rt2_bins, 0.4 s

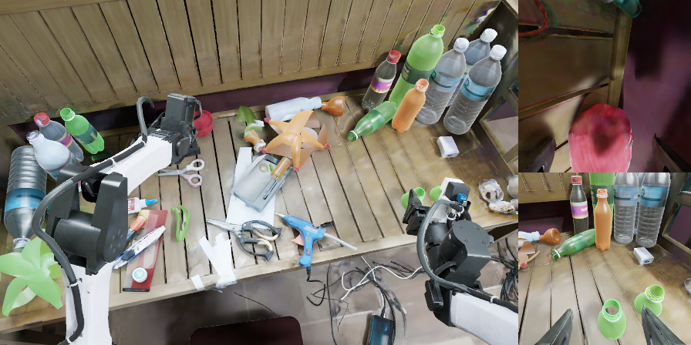R 414 -319 118, 96 -5 -27, -5 -100 0, 61. L 593 273 42, 69 20 -69, 64 28 72, 87. Camera 52 13 797, 49 5 -87, 11 -99 0

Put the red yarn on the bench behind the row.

0 108 210 136 137 150 184 53 135 131 129 123 140 127 12
